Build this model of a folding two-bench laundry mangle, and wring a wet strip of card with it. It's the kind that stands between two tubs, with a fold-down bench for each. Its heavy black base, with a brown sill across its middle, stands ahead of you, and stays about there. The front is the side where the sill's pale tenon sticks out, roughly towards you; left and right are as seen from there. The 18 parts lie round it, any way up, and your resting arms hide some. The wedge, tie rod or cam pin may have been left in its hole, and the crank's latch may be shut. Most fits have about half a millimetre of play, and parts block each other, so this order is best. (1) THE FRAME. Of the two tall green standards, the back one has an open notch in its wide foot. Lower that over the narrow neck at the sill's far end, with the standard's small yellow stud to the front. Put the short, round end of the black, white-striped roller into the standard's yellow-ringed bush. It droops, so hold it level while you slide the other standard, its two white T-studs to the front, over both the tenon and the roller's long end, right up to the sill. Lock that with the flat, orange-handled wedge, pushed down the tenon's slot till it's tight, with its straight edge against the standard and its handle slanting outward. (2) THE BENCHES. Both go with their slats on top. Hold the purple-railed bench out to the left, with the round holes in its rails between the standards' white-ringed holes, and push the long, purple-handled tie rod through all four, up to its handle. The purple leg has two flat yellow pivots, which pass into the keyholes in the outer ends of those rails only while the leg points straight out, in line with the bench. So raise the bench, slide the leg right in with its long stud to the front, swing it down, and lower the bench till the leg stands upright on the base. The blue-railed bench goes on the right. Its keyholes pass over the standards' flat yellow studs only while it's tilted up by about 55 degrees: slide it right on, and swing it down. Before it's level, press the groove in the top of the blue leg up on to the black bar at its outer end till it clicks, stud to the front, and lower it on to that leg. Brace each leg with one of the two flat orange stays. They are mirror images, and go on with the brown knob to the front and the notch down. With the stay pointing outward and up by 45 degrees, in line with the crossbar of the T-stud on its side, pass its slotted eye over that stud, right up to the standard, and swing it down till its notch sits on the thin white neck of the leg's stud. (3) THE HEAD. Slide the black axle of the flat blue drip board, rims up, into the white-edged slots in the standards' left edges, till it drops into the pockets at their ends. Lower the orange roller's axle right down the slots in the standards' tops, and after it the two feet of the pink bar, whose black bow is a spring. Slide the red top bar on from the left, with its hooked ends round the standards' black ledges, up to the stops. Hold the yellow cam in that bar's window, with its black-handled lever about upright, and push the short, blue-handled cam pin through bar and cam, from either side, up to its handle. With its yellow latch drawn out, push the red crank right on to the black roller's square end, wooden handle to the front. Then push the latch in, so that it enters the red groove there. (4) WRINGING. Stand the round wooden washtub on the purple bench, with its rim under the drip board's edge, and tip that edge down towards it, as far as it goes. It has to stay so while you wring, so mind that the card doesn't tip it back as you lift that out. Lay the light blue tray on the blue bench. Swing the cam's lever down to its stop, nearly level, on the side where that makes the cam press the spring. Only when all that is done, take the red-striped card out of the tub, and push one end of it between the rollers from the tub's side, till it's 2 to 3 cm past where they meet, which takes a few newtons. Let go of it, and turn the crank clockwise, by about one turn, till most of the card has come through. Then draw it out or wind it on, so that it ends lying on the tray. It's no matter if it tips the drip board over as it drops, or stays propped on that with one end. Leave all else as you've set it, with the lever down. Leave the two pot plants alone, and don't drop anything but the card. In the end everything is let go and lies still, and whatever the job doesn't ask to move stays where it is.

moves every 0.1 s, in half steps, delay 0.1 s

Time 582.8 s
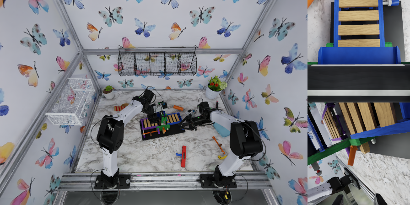C551 R543695355414551499549583473035 L509692373555583510519499402082

L486526495498496498490
L486526495500496498490
L484526493498496498490
L484526493498496498490
